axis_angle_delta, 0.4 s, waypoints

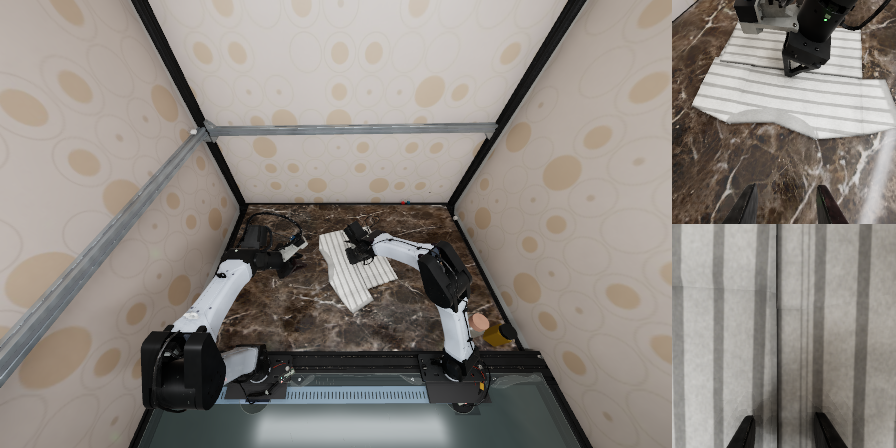R 399 -23 24, 34 13 -93, 33 -95 -1, 38. L 299 184 169, 35 -68 -65, -89 -46 1, 37. Camera -57 63 797, 64 0 -77, -1 -100 0

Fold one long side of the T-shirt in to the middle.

right position: 0.0 0.0 -0.7; rotation: -0.63 0.71 -0.31 0.6; gripper: 0.0
left gripper: 3.8
